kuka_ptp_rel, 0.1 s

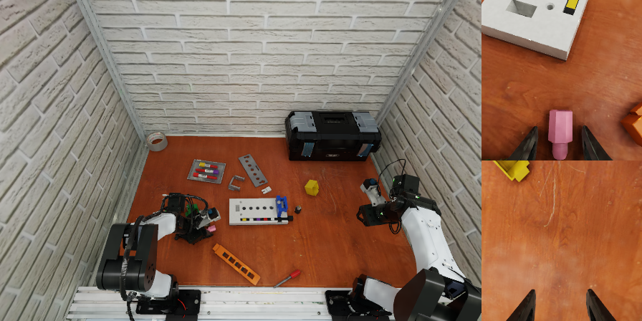R joints -21 68 53 -56 -12 -29, 248 -362 134, 36 7 -93, 18 -98 -1, 48. L joints -1 85 30 -18 36 63, 242 200 14, 21 -59 -78, -94 -35 2, 43. Camera -118 80 895, 62 0 -78, 0 -100 1

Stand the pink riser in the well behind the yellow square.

R: PTP_REL {A1 0.00, A2 0.00, A3 0.00, A4 0.00, A5 0.00, A6 -0.06}
R: GRIP(47.5)
L: PTP_REL {A1 0.00, A2 0.05, A3 0.08, A4 -0.11, A5 -0.02, A6 0.08}
L: GRIP(43.1)
